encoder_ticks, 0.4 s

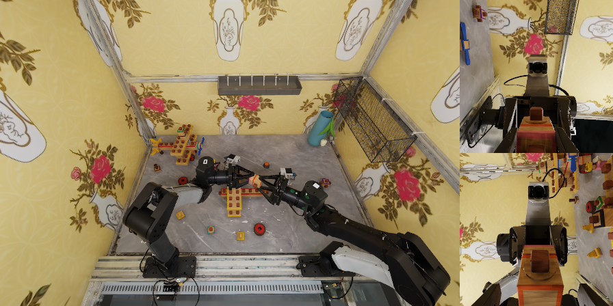R joints 32 62 20 41 -29 92, 244 -56 240, 48 88 -2, -5 0 -100, 63. L joints -29 95 43 52 61 -93, 278 -16 238, 0 -100 -1, 6 -1 100, 31. Camera -141 58 882, 65 1 -76, 0 -100 -2
2409,2753,2274,2512,1713,3098,63,1716,3134,2541,2636,2745,993,31

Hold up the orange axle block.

2408,2758,2271,2523,1727,3100,49,1716,3134,2541,2636,2745,993,0
